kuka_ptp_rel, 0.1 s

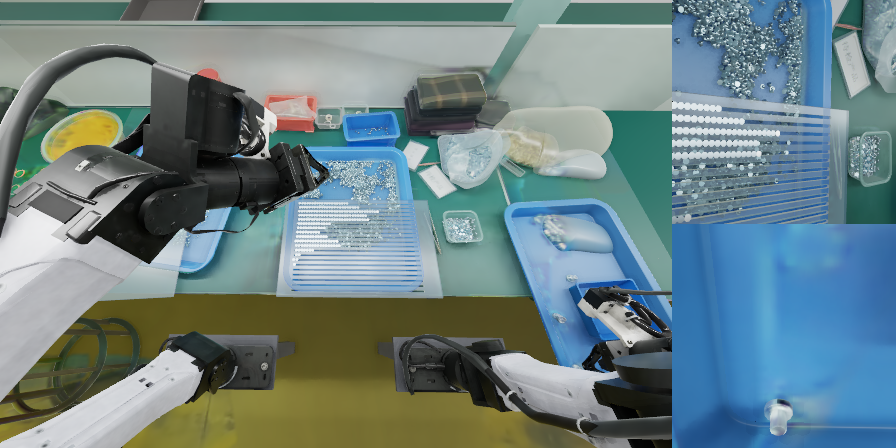R joints -81 84 51 -58 8 -86, 11 -460 54, -13 -1 -99, 10 -100 0, 27. L joints -24 66 61 -41 18 -43, 278 52 225, 48 -55 -68, 3 -77 64, 62. Camera 52 2 559, 41 1 -91, 1 -100 0

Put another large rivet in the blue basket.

R: PTP_REL {A1 -0.11, A2 0.42, A3 -0.63, A4 1.04, A5 0.00, A6 -0.14}
R: GRIP(27.9)
L: GRIP(61.9)
